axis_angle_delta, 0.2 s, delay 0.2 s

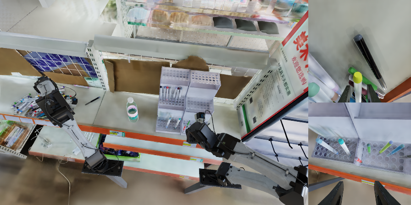R 185 -135 147, 61 23 -76, 14 -97 -19, 48. L 305 659 23, -7 15 -99, -94 -33 2, 26. Camera -157 44 926, 54 3 -84, 9 -100 2

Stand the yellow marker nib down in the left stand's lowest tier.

right position: 0.0 0.0 0.0; rotation: -0.07 0.66 0.75 0.1; gripper: 4.9
left position: 0.0 -0.1 -0.2; rotation: -1.00 -0.02 0.03 0.1; gripper: 1.1
